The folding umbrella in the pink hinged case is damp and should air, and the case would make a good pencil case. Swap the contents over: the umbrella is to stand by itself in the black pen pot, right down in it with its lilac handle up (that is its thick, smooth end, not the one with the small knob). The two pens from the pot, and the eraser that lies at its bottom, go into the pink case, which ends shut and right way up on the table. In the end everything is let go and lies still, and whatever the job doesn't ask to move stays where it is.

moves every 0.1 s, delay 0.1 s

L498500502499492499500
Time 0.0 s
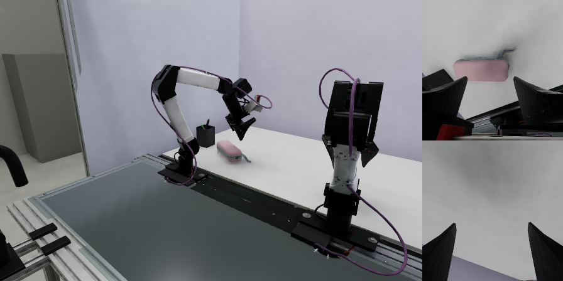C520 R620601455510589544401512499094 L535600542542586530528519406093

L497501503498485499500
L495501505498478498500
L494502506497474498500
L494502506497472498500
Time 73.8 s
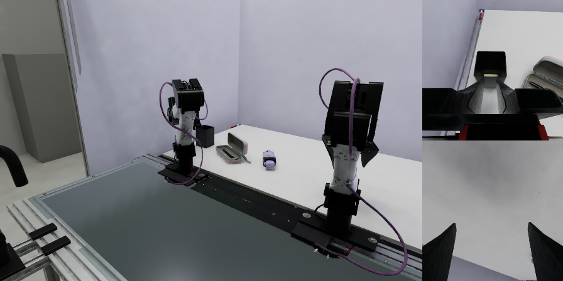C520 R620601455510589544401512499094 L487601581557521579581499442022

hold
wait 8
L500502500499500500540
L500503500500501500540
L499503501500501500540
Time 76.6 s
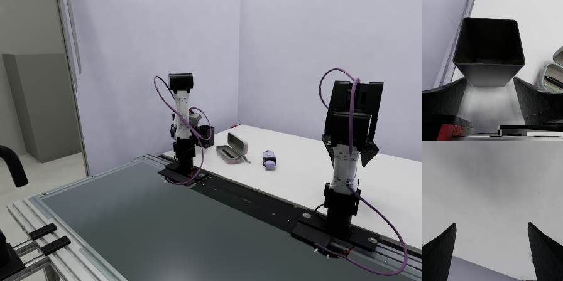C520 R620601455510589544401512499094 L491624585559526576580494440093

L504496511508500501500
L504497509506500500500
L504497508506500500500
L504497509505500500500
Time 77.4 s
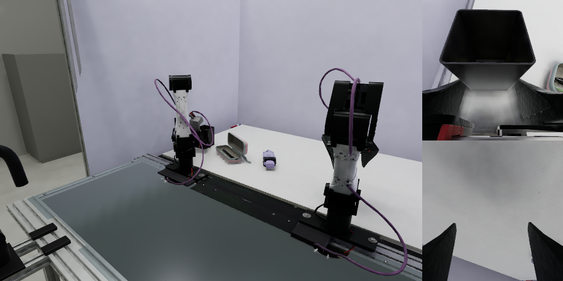C520 R620601455510589544401512499094 L492628588559523577580498440093

L502495506
L502495505
L502496505
L502495505
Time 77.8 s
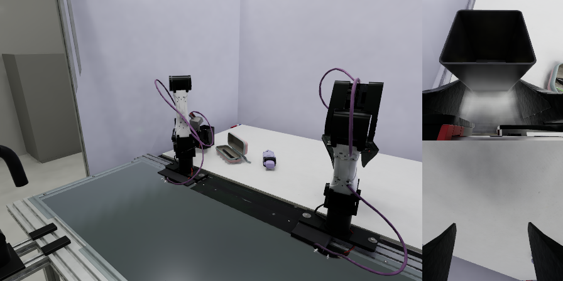C520 R620601455510589544401512499094 L492628588559523578580498440093

L502496505
L502496504
L501497504
L500497503
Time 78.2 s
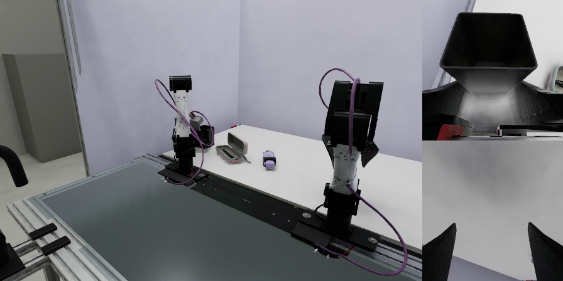C520 R620601455510589544401512499094 L493628589559522578580497440093

L500497502
hold
hold
hold
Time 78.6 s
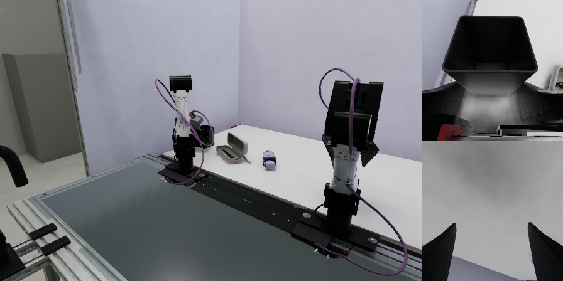C520 R620601455510589544401512499094 L492627589559521578580497440093

L500499500500500501460
L500499500500500501460
L500499500500500501460
L500499499500500500460
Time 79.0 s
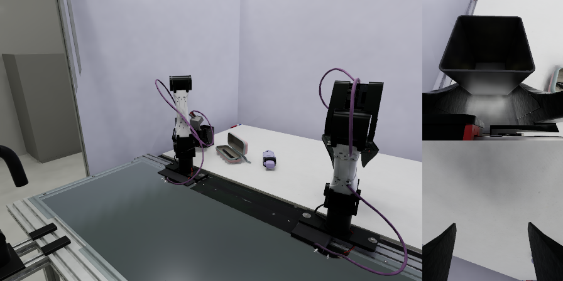C520 R620601455510589544401512499094 L493627589559521578580497440075

L500499499500500500460
L500499499500500500460
L500497495495500500490
L500494491490500500490
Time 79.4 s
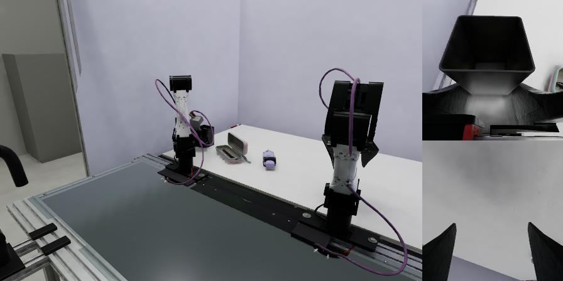C520 R620601455510589544401512499094 L493627589559522578580497440075

L500489492491501505490
L500490495493502509490
L502501498493503515490
L503510500492504519490
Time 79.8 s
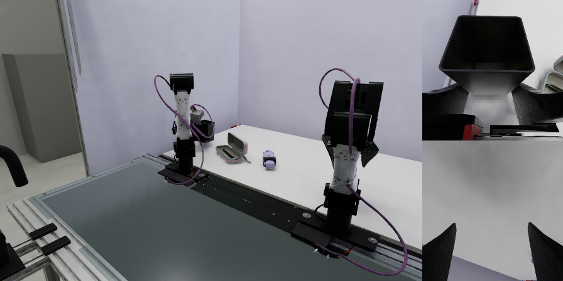C520 R620601455510589544401512499094 L493619589558525577580501440075

L504513501492505523490
L503510502493505525490
L502505505495506527490
L502503506496506528490
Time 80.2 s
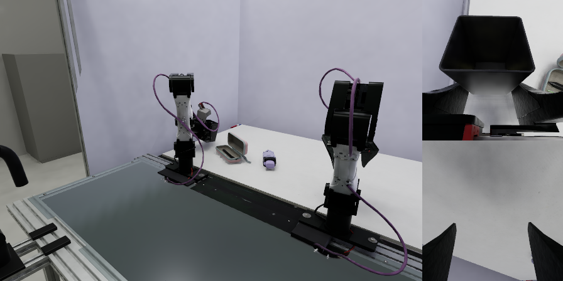C520 R620601455510589544401512499094 L496619590556540572574514435075

L502501507496506529490
L502501507496506530490
L501499507497506530490
L500497508498506530490
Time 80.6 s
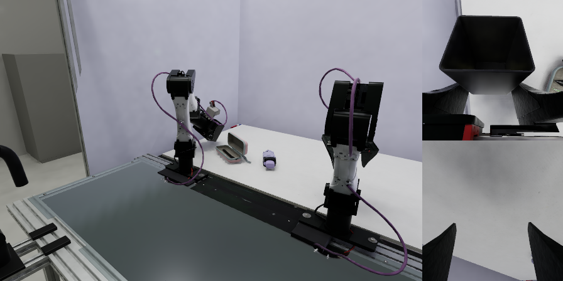C520 R620601455510589544401512499094 L499617592551553568564529429075

L500497509498506529490
L500497510497506529490
L501499510496506530490
L501501509496506530490
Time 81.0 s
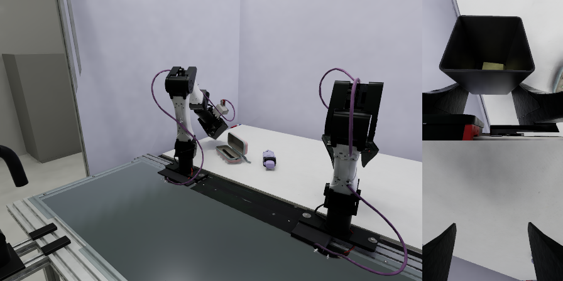C520 R620601455510589544401512499094 L503612596539566564546546424075

L501501509496506530490
L500501509496505530490
L500499510496505530490
L500498510497505530490
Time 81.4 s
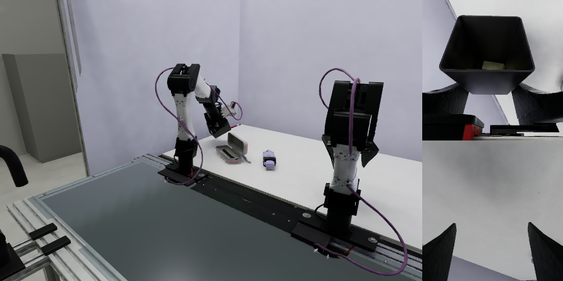C520 R620601455510589544401512499094 L507610599525576560526554420075

L500497510497506531490
L500498510497506531490
L500498510496506531490
L500497510497505531490
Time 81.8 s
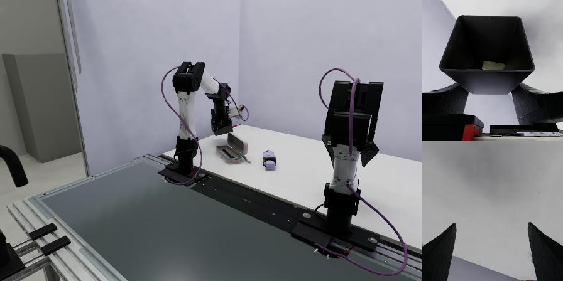C520 R620601455510589544401512499094 L511607602510581557505557418075

L500496509497505531490
L499496509497505532490
L499495509497506532490
L499495510497505533490
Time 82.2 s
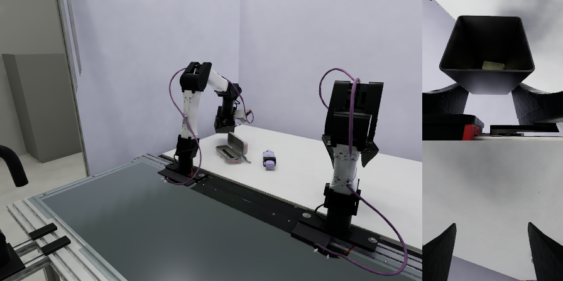C520 R620601455510589544401512499094 L516605605494583556484555418075

L498495509497506533490
L499495509497505534490
L498494509497506534490
L498493509497506535490
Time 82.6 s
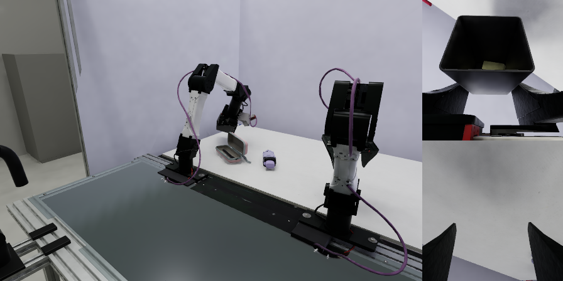C520 R620601455510589544401512499094 L520602608478580556465547419075

L498492509497506535490
L498491509497506535490
L499490509499505535490
L499490508500504535490
